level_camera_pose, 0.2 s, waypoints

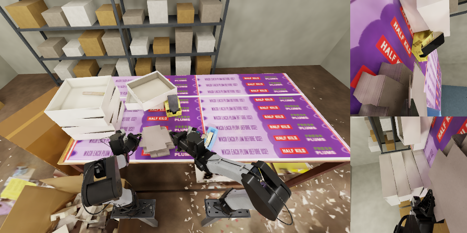R -34 651 437, -66 20 72, 5 97 -22, 0. L -229 747 490, 36 37 85, 36 -90 24, 2. Camera 860, -2 76 65, 100 2 0
R491663359434520572505597478000 L443687372536537585536410524002

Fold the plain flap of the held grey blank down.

R488663358430515570501598480000 L446674375541538583552416513000
